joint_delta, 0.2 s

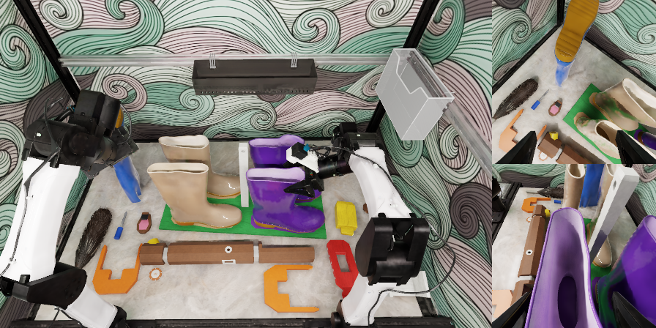R joints -1 101 97 -77 -59 -85, 347 -166 262, 10 86 -50, 99 -6 9, 80. L joints -17 93 128 -92 -24 -47, 333 279 381, 59 25 -76, 57 -80 18, 78. Camera -127 -56 888, 64 1 -77, 0 -100 -1

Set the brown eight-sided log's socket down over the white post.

R477519541432496450501 L500500500500500500501
